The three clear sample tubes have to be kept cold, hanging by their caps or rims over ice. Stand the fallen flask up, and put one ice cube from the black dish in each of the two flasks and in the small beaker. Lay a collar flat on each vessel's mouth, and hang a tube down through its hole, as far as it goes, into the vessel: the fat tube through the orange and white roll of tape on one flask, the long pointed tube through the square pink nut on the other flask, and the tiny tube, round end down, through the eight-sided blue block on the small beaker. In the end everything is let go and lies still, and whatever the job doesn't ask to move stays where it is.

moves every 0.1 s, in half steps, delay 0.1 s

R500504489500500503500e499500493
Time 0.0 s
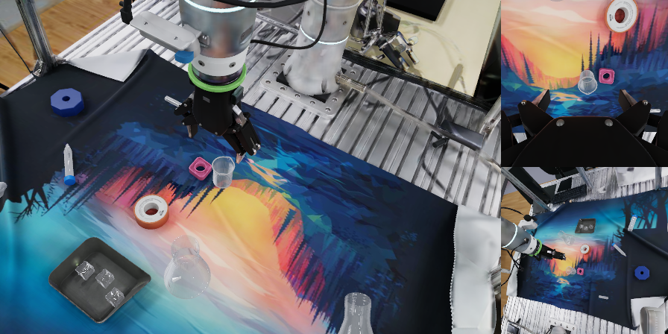C553 R497655375501600505586502449098e546502465

R500514458497498509500e495504473
R509530414495494517500e494508446
R534546374490490521500e498514419
R579560345485482521500e505520401
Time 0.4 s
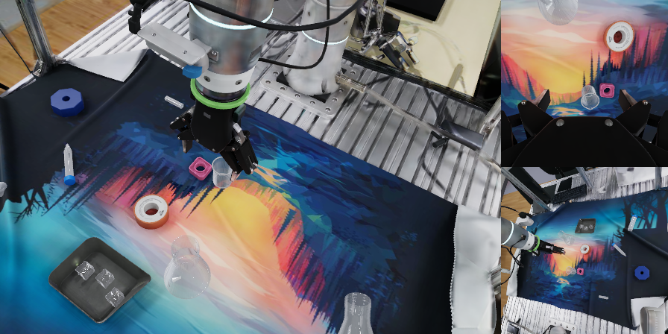C553 R496658358490599499586508449098e547503457

R626572335482476519500e516528390
R677584343482472510500e529534385
R721592363482470502500e540540385
R739590399484470496500e547542398
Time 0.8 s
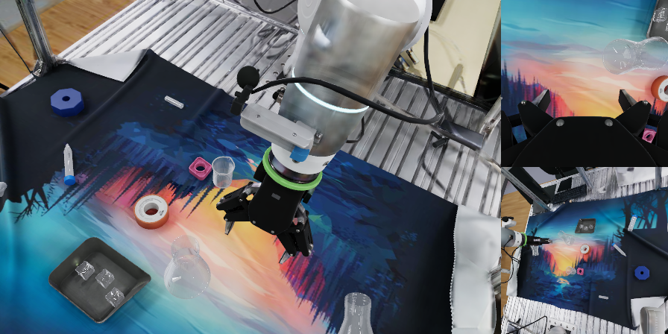C553 R527669322482596479592508461098e551509439

R730586443490472490500e549540416
R691572477494476489500e543534436
R620550497499484493500e528522460
R548528508501494499500e513510481
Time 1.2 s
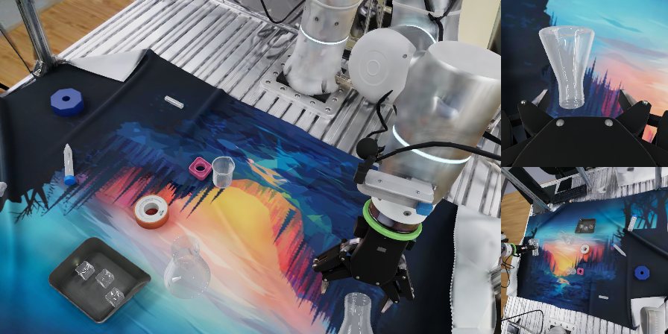C553 R564681313493595470597500476098e557514426

R509512506
R500504503
hold
hold
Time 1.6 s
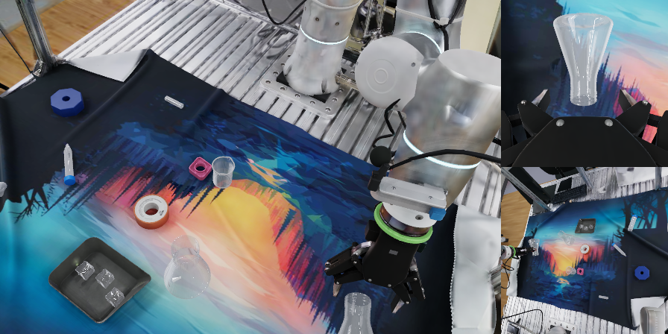C553 R565682313492595471597500476098e559515424

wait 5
R500512500500500500483
R500524500500500500483
R497530503500500500483
R496530504
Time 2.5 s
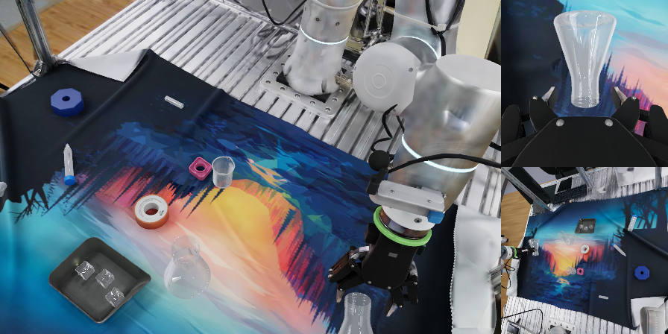C553 R566685313493595470597499476081e560517422

R494526503
R494524503
R496520501
R496520501
